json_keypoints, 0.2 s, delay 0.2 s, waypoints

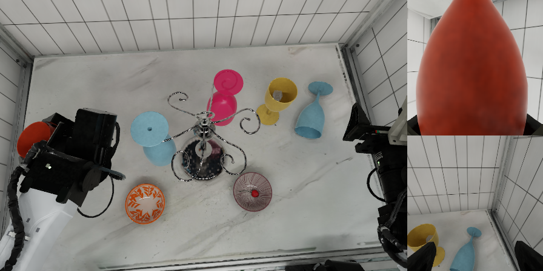R 357 -369 310, 97 -18 -19, -17 -98 5, 92. L 350 347 279, 45 81 -37, -88 46 -5, 80. Camera 162 26 802, 32 -5 -95, -8 -100 2
{"right": {"points": [241.1, -347.6, 332.5, 366.6, -313.7, 307.3, 347.4, -424.1, 312.8]}, "left": {"points": [296.5, 249.9, 323.6, 305.7, 370.6, 276.1, 394.6, 324.1, 281.3]}}

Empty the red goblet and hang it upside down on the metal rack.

{"right": {"points": [240.8, -346.8, 332.1, 366.3, -312.7, 307.2, 347.2, -423.1, 312.5]}, "left": {"points": [195.5, 183.5, 338.5, 248.9, 279.6, 271.4, 306.3, 205.4, 276.5]}}
